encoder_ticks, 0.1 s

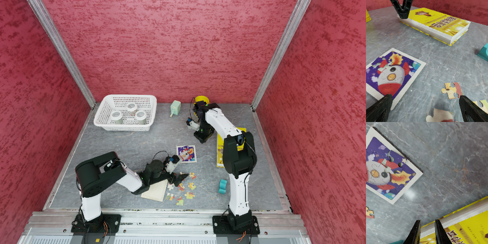R joints 18 118 103 -73 0 -30, 383 -178 93, 2 0 -100, 75 -66 2, 18. L joints -55 111 32 57 5 -2, 247 -65 38, 47 -80 -38, -85 -53 6, 93. Camera -118 -66 866, 63 0 -78, 1 -100 1
2255,3395,3219,1216,2053,1704,18,1426,3309,2414,2693,2103,2027,93

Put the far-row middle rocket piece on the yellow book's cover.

2254,3417,3226,1214,2053,1703,17,1425,3327,2415,2727,2089,2015,93
